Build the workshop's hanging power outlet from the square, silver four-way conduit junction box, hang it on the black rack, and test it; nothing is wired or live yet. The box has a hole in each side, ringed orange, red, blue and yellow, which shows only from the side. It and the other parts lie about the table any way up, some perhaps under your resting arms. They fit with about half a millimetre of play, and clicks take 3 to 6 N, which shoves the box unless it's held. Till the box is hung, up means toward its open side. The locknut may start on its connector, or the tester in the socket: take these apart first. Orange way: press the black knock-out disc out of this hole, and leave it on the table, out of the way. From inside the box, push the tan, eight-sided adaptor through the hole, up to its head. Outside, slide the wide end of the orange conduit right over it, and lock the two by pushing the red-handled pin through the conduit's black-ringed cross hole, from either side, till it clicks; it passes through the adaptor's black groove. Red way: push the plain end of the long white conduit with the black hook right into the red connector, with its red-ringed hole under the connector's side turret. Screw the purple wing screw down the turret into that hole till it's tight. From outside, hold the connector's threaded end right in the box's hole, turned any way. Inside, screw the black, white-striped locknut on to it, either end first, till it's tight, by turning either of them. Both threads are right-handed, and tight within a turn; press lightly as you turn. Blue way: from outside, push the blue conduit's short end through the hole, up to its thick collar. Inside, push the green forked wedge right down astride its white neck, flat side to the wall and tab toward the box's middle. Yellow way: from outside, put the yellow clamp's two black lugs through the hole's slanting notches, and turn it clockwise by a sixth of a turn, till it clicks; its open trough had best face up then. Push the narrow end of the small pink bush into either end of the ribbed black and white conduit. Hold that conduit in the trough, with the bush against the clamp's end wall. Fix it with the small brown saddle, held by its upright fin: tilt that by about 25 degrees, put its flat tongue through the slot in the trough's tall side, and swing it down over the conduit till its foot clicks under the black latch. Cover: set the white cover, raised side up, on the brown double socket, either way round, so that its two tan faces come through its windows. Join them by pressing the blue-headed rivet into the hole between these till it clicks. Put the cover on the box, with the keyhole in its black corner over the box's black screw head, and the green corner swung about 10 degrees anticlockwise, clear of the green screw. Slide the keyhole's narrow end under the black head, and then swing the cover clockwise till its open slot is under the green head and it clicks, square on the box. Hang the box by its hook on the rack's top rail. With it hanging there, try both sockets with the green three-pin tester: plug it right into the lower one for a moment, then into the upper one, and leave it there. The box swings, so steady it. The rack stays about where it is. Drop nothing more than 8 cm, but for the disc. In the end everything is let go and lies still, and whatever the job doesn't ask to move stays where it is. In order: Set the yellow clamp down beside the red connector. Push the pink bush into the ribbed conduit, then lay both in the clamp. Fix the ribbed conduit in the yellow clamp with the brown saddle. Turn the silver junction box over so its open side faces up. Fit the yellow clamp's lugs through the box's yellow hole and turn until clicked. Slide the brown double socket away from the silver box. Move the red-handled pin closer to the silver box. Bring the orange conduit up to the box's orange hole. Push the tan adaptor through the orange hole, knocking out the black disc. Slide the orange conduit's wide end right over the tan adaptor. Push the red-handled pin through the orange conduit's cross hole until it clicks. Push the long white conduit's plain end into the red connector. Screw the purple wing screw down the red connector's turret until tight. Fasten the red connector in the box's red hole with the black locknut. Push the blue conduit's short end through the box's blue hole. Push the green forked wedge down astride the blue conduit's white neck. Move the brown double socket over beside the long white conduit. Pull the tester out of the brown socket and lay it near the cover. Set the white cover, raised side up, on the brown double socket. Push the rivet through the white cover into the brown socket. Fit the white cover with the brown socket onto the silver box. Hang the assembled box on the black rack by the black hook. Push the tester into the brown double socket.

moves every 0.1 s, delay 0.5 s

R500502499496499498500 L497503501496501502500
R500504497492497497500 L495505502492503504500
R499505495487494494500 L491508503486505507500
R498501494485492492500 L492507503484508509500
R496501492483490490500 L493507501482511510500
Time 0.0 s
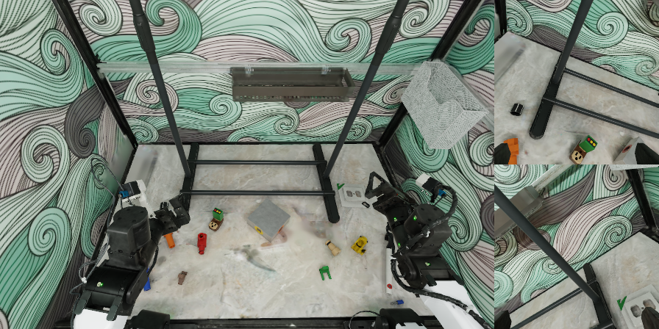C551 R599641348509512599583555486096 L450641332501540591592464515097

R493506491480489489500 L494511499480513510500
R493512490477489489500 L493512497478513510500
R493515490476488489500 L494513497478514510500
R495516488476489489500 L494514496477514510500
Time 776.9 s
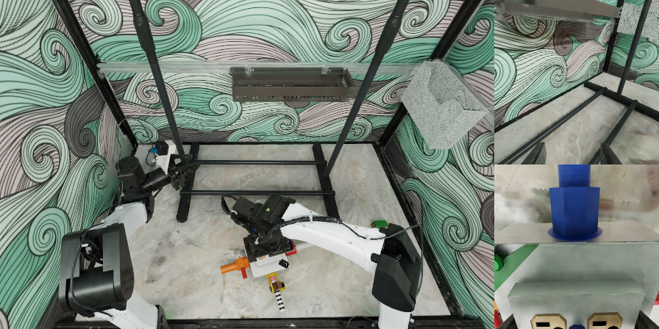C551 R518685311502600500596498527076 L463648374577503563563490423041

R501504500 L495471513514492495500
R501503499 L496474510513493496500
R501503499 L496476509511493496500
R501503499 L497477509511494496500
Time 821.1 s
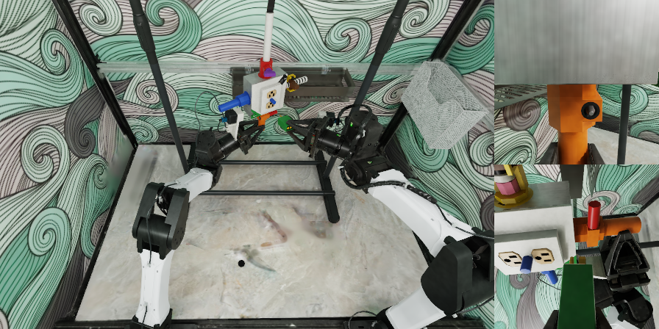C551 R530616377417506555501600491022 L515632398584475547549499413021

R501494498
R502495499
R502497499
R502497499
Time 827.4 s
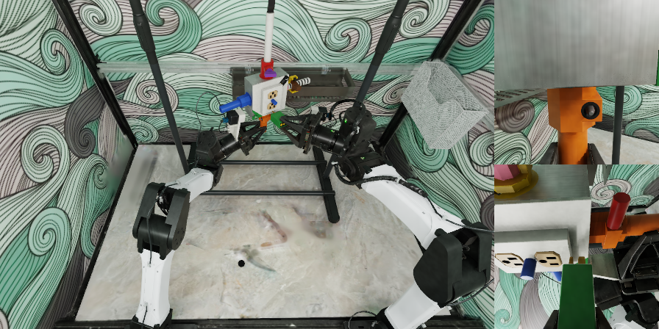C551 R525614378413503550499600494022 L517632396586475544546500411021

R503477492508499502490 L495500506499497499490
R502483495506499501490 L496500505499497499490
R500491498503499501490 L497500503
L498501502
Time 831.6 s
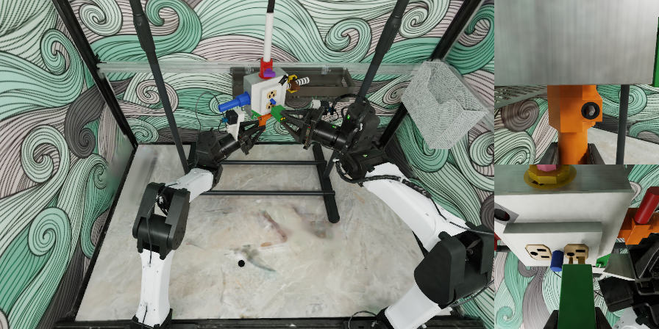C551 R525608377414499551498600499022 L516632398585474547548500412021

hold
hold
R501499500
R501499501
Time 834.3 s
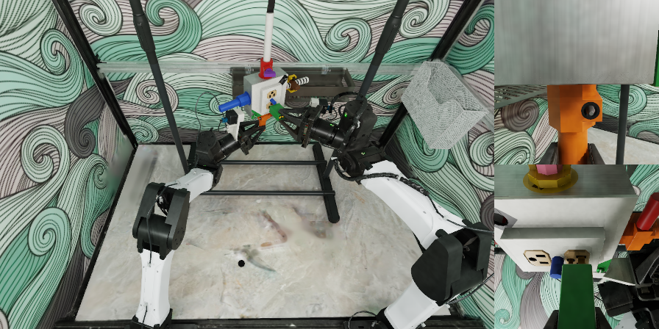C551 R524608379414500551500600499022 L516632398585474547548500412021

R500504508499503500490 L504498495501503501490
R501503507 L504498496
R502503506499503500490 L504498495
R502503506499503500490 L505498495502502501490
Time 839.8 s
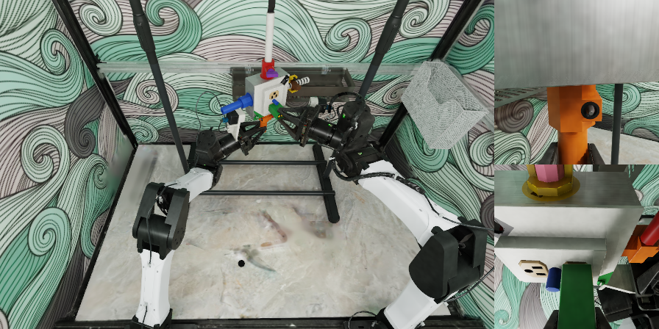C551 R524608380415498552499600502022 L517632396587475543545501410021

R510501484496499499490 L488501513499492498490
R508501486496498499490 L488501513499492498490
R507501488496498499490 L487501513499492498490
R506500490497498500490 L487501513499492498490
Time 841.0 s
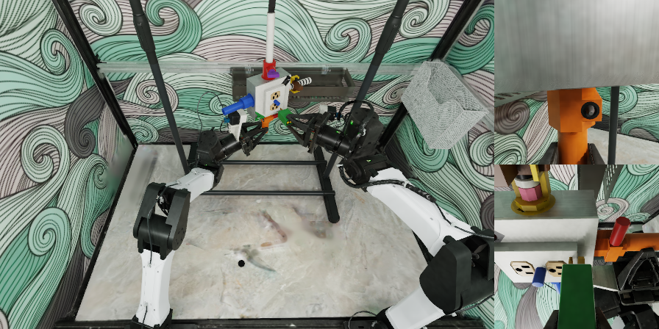C551 R530612378418502558501600498022 L518632395587475542544501410021

R497501500
R498502501
R499501502
R500501502
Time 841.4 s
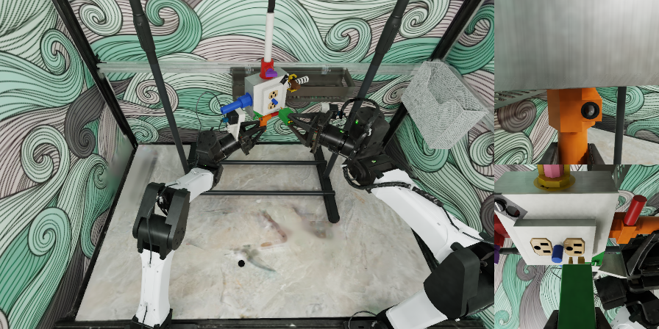C551 R530608374416500555500600500022 L516632397585475546547500412021

R500501503
R500501503
R500501503
R500501502
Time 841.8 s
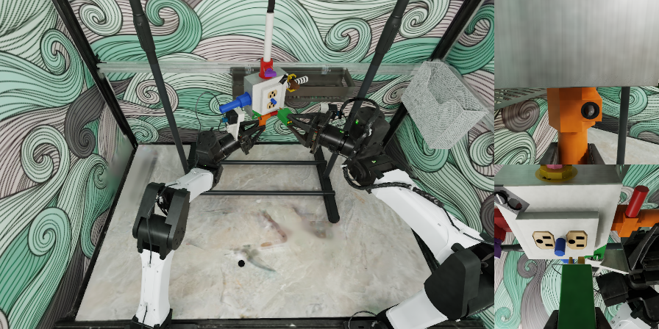C551 R529608374415500553500600500022 L516632398584474547549500413021

R500501502
R500501502
R500502502
R500502502
R500502502
R500503502
R500502501
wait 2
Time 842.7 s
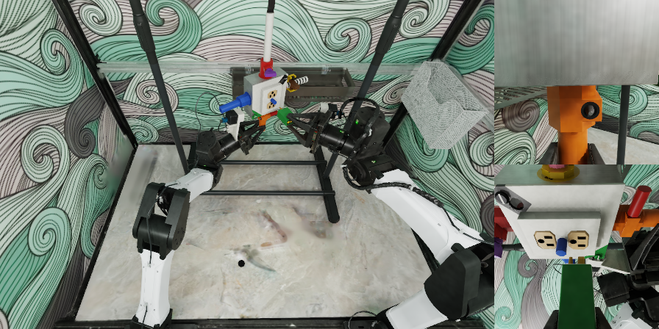C551 R529607374415499553499600500022 L516632398584474547549500413021

hold
R500492499
R499484499501498500490
R499476498
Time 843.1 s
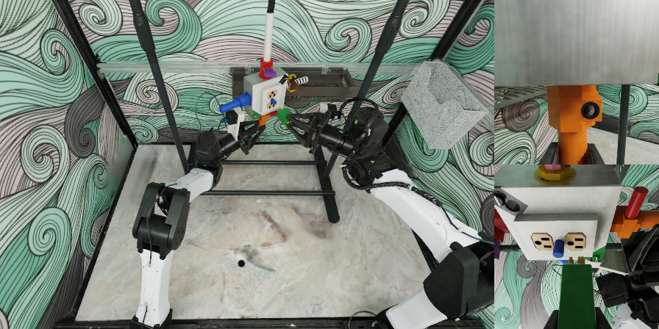C551 R529608374415500553500600500022 L516632398584474547549500413021

R499472497501497500490
R499479496499497499490
R499488497498497499490
R498499500497498498490
R497504502496498498490
R496504504497499498490
R495502504
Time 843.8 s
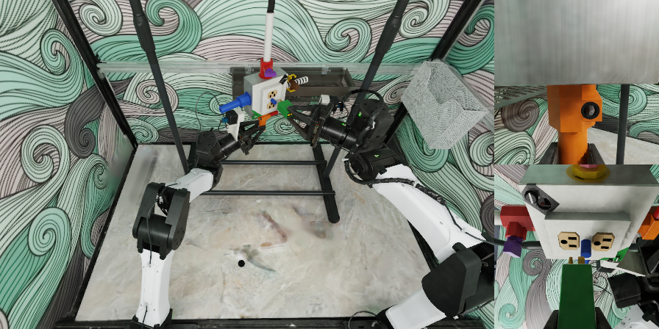C551 R528600374415497552498600503022 L516632398584474547548500413021

R495499504
R494498504
R494498504
R494498504
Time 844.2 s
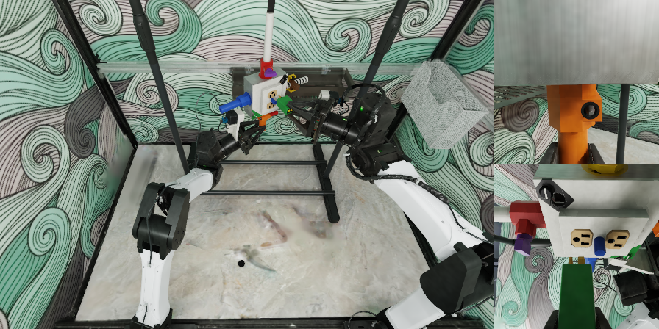C551 R528599374414498550499600502022 L516632398584474547548500413021

R495499503
R496498503
R498499501
R498498500
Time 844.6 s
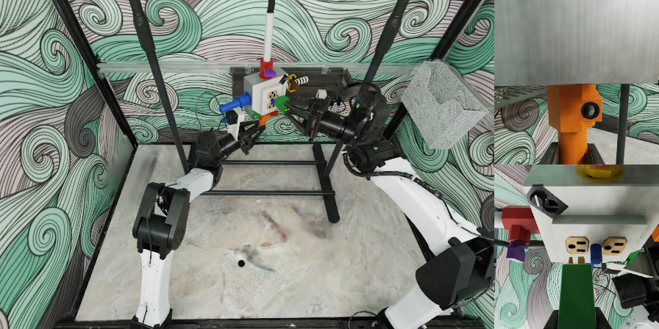C551 R526599376413499550499600501022 L516632398584474547548500413021

R499498499
R499498499
R499498499
hold
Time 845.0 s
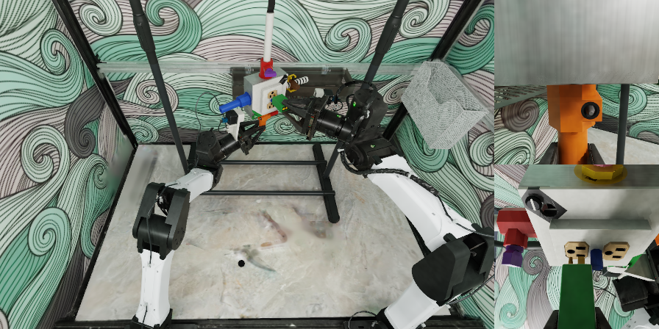C551 R525599377413499550499600501022 L516632398584474547548500413021

hold
hold
hold
hold
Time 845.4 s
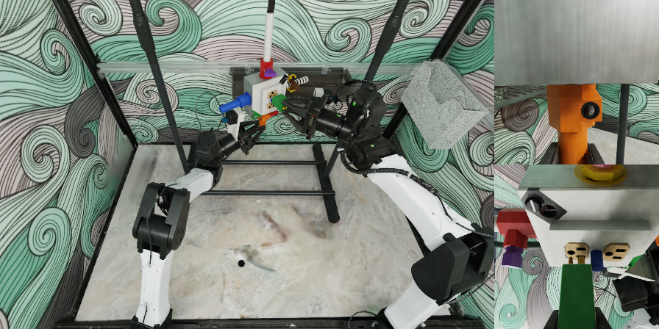C551 R525599377413499549499600501022 L516632398584474547548500413021

hold
hold
R502499502
R504500504
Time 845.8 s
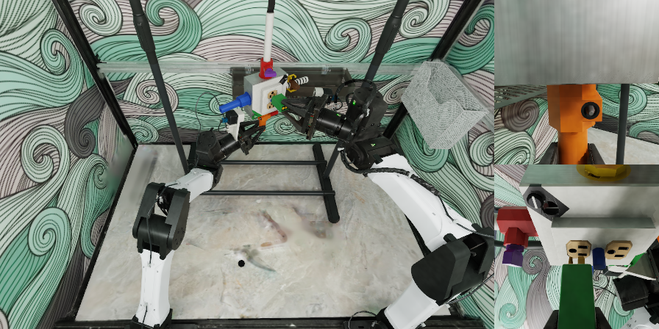C551 R525599377413500549500600501022 L516632398585474547548500413021

R505500504
R506500504
R505500503
R505499503
R505499502
R504500501
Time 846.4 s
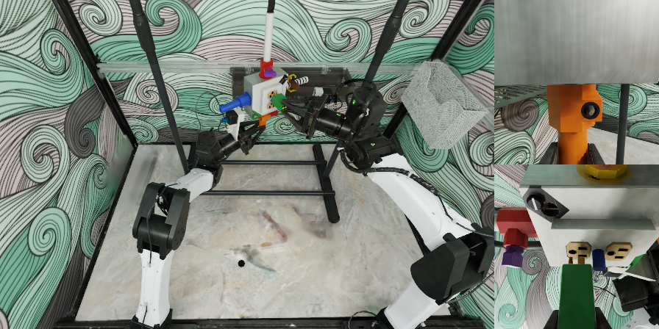C551 R525599377413500549500600501022 L516632398585474547548500413021

R504500500
R504500500
R504500500
R503500500
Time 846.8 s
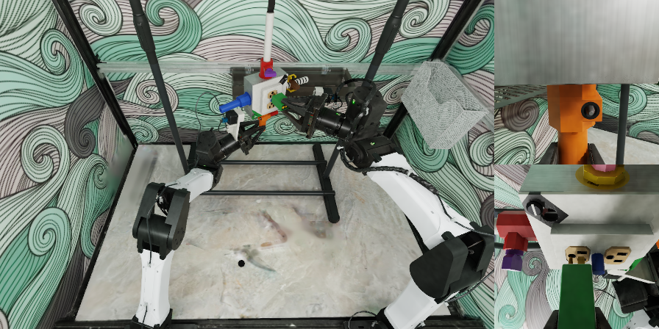C551 R525599378413500550500600501022 L516632398585474547548500413021

hold
hold
hold
hold
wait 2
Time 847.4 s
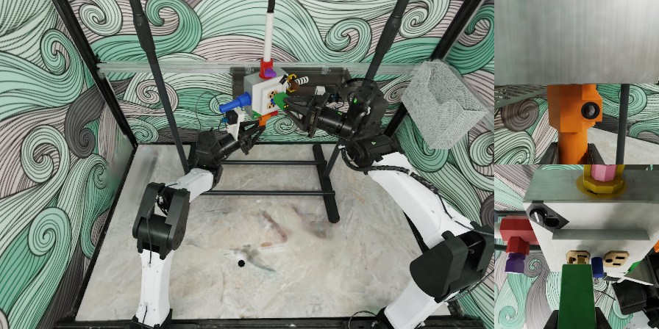C551 R526599379414500550500600501022 L516633398585474547548500413021

R498500499499500501490
R496500498
R495500497
R496500498
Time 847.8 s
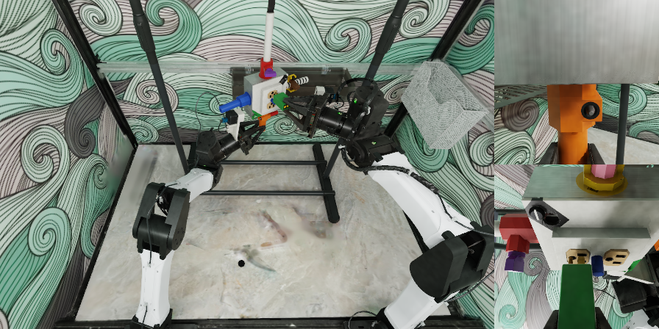C551 R526599378413500549500600501022 L516633398585474547548499413021

R496500498
R495500497498499501490
R495500497
R496500497
R496500498
R496500498
R496500498
R498500499
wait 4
R501500501500502500490
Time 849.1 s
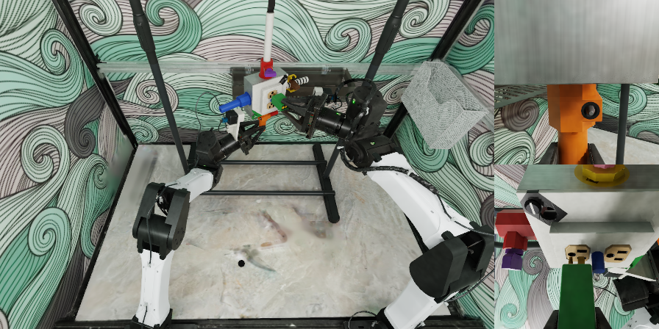C551 R525599378413500549499600500022 L516633398585474547548499413021

hold
R500500502
hold
R499500501
R499500502
R499500502
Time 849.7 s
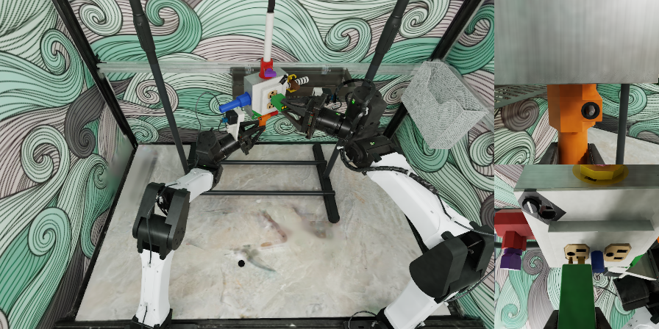C551 R524599378413500549499600499022 L516633398585474547548499413021

R498500503
R498500503
R498500503
R498500504
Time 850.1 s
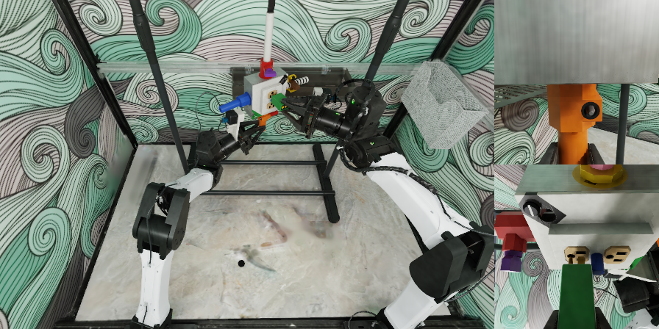C551 R525599378413500550499600499022 L516633398585474547548499413021

R498500504
R498501504
R499501502
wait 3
R500499501501502501490
R499500501501504501490 L501499499
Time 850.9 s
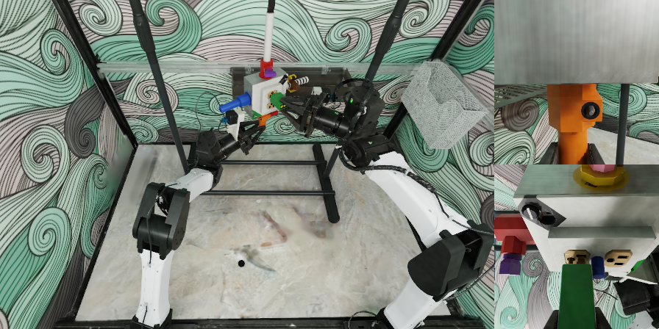C551 R524599379413500550499600499022 L516633398585474547548499413021

R499500502501503501490 L501499499501501500490
R500501502 L501500499
R501502503 L501499499
R501502504 L502499499
R500502505501502500490 L502499498501501500490
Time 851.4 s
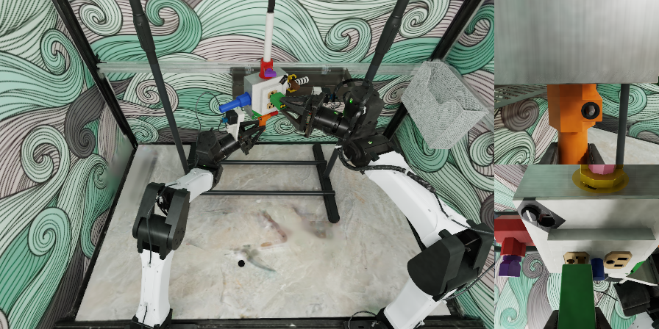C551 R524599379414500550499600499022 L516633398585474547548499412021

R499503507 L502499497
R499503508 L503498497501502500490
R499503509 L503498496
R500503507 L503498496
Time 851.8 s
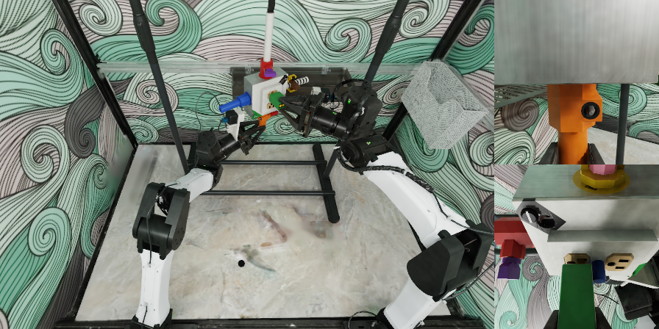C551 R523599379415500552499600499022 L516633398585474547548499412021

R501503506 L503498496
R502503505 L504498495502503501490
R502503505 L504498495502503501490
R502503505 L504498495502503501490
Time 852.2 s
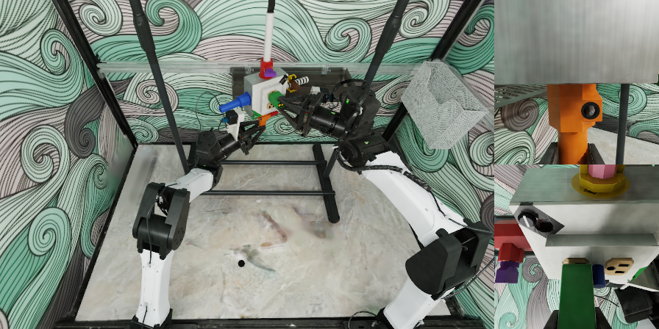C551 R523599380415499553499600499022 L516633398585474547548499412021

R502503505 L504499496502503501490
R502503505 L504498496502503501490
R501503505 L504498496502503501490
R501503504 L504499496
R501503503 L503498497
R501503503 L503498497
R500503502 L503498497
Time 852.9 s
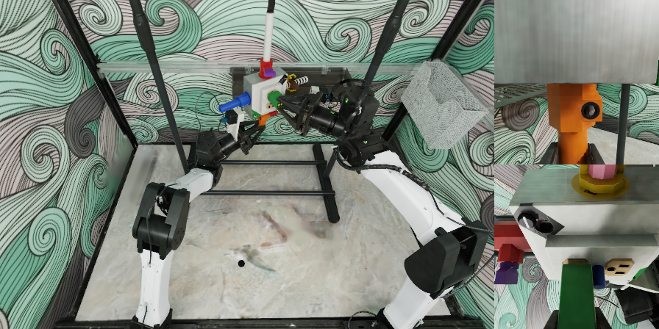C551 R522599381415499553499600500022 L516633398584474547549499413021

R500503502 L503499497
R500503502 L503498497
R501503502 L503498497
R501505505498503499490 L503498497
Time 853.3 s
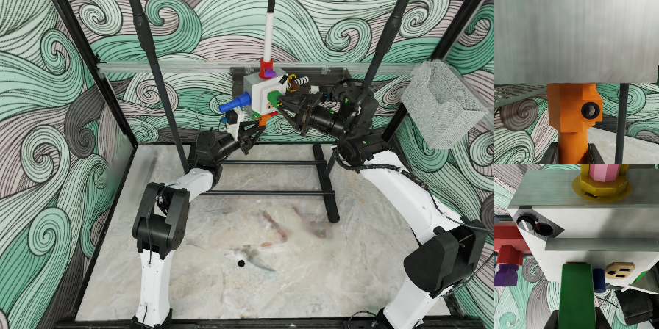C551 R522599381415499552498600500022 L516633397585475546548499412021

R502508508497504499490 L504498496
R502508508497504499490 L504498496
R504510511497505499490 L505498495
R504512513496506499490 L505498494502502500490
R504513514496506499490 L506498494502502500490
R504515515496507499490 L507498493502503500490
R505517517495507499490 L508498492502503500490
R506519518495508499490 L508498491502504500490
R506519518495508499490 L508498492502503500490
R506518518495508499490 L509498491503504501490
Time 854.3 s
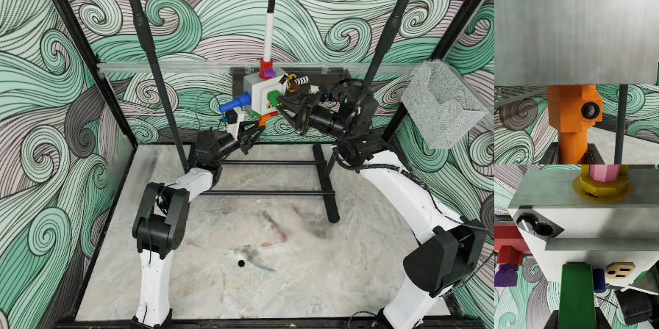C551 R522599381415498552498600500022 L516633397585475546547499412021

R506518518495508499490 L509498491503504501490
R506518518495508499490 L509498491503504501490
R506518517494508498490 L509498491503504501490
R506518517494508498490 L509498490503504500490
R506518517494508498490 L509498490503504500490
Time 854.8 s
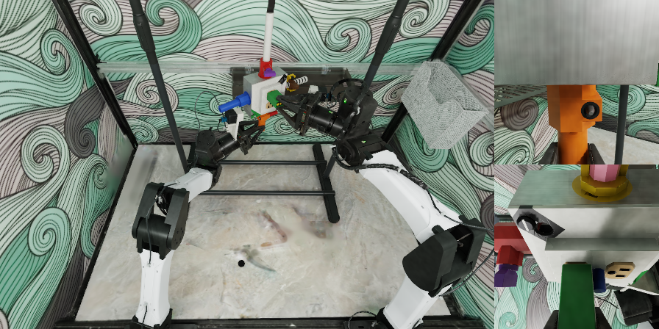C551 R522599382415498552498600501022 L515633398585475546548499412021

R507518517495508499490 L509498490503504500490
R507518516495508499490 L510498490503504500490
R507518517495508499490 L510498490503504500490
R506515513495507499490 L506498493503502500490
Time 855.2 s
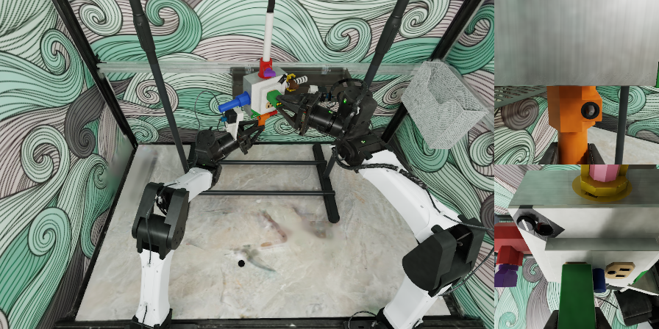C551 R522599382415498552498600501022 L515632398585475547548499412021

R505512510496505499490 L502499496502501500490
R505512510496505499490 L502499496
R505509508497504499490 L501499497
R504507506497504499490 L500499499502500500490
R504506504497503499490 L499499500502499500490
R503504502498502500490 L498500501
R503502500499501500490 L497500502501498499490
R502499498 L495500504501497499490
R502500498 L495500504501497499490
R502500498 L496500503501497499490
R502500498 L496500503
R502500498 L496500503
R502500498 L495500504
R502500498 L496500503
R502500498 L496500503
R503500499 L496500503
R502500499 L496500503
R502500499 L496500503
R502500499 L496500503
R502500499 L496500503
L497500503
L497500503
L497501504
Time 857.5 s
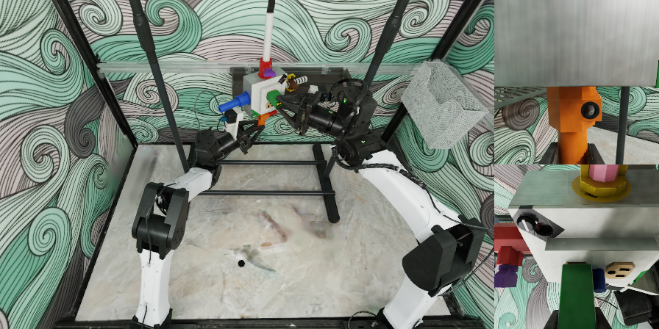C551 R522599382415498553498600501022 L515632398585475547548499412021

L498501503
L498501503
L498500503
L498501503
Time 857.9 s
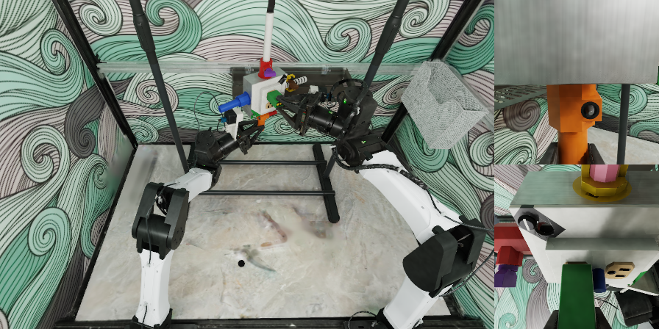C551 R522599382415498553498600501022 L515632398585474547548500412021

L498501502
L498500502
L498501502
L498501502
L498500502
L499500502
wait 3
R499500500
R498501501
R498501502
R497502503
R497502503
R497502503
R497502503
R498502503
R497502503
R498501503
R498501503
R498501503
R498501502
R498501501
hold
hold
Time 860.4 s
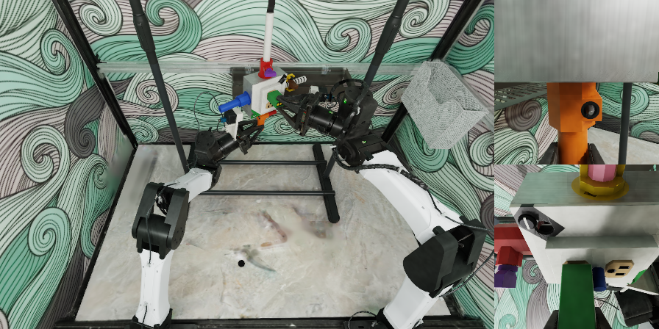C551 R522599382415499553498600500022 L514632398584474548549500413021

hold
hold
hold
hold
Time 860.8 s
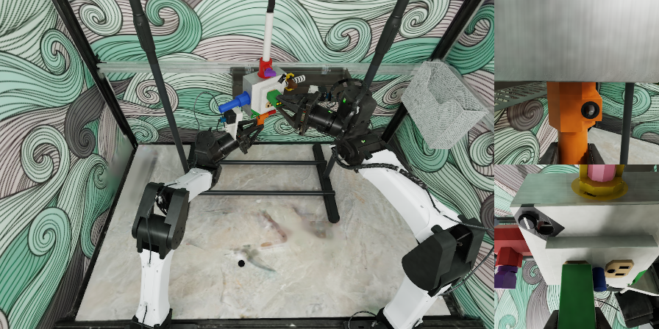C551 R522599382415499553498600500022 L514632399583474549550499414021

hold
R501501501500499500490
R503501502500498500490
R503501502500497500490
R503501502501496500490
R504502502501495500490
R504502502501495500490
R503502501501496500490
R503501501
R502501501
R502501501
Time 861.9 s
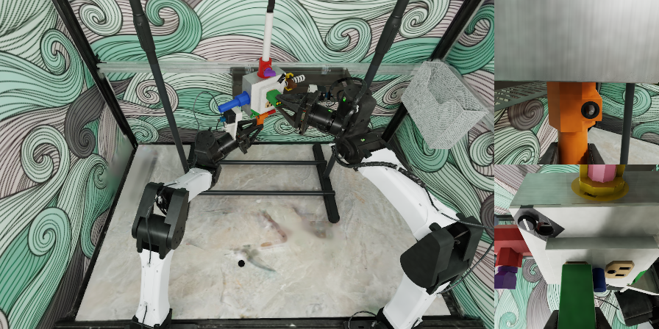C551 R522599383414498551498600500022 L514632399583474549550499414021

R502501501
R502501501
R502501501
R502501501
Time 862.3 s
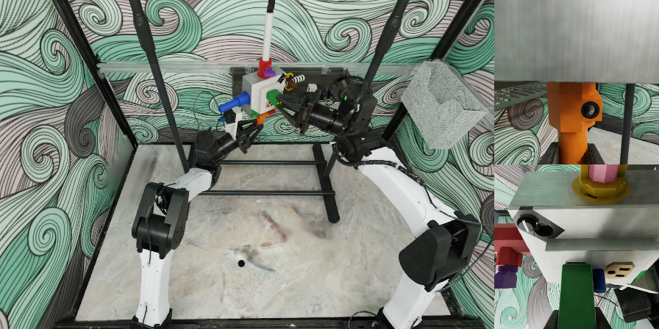C551 R522600383412498548498600501022 L514632399583474549550499414021

R502501501
hold
hold
hold
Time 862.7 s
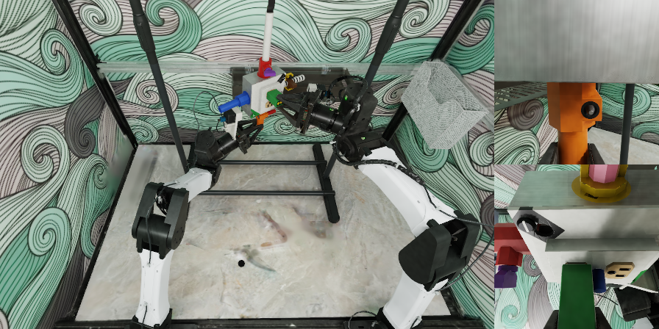C551 R522600383412498547498600501022 L514632399583474549550499413021

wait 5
R501500501499501500525
R501500501499501500525
R500499500500501500521
R494495492 L499500502
R493491485502496501500 L498500503
R495490481503495501500 L498500503
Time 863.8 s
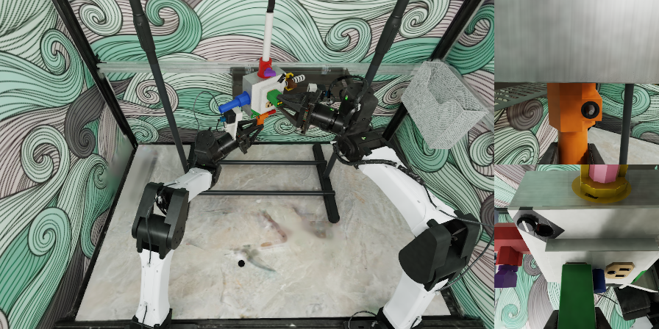C551 R522600383412498547498600501023 L514632399584474548550499413021

R502490474503495501500 L498501503
R506488468503495501500 L498501502
R505486467503494501500 L499500502
R504484469503494501500 L498501502
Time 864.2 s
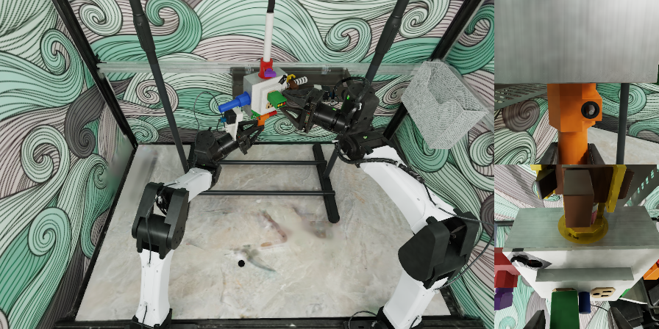C551 R526602387415500552499600499045 L515632398585474546548500412021

R502479469505493501500 L499501502
R501476466506493501500 L499501502
R500473465507492502500
R499472466507492502500
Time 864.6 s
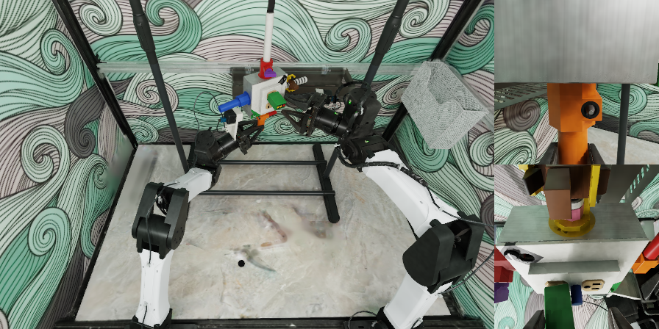C551 R528605385415501553499600497045 L515632398585474547548500412021

R498473467507492502500
R498474468507493502500
R498475469507493502500
R496473471507493502500
